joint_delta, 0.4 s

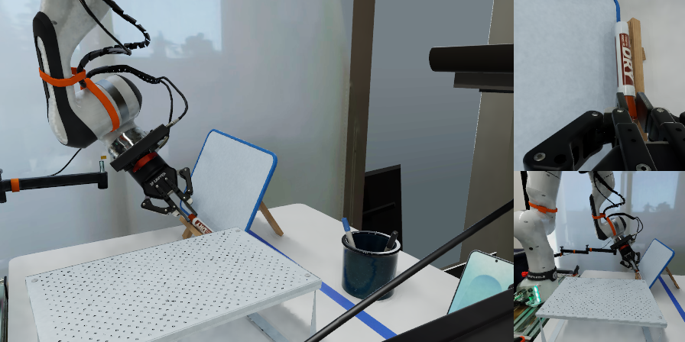R joints 11 19 33 -135 -71 118 17, 437 207 87, 47 -56 -69, -83 -1 -56, 16. Camera 156 -612 404, 46 85 -25, 88 -48 0

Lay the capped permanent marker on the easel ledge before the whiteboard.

R499496500498499502496488
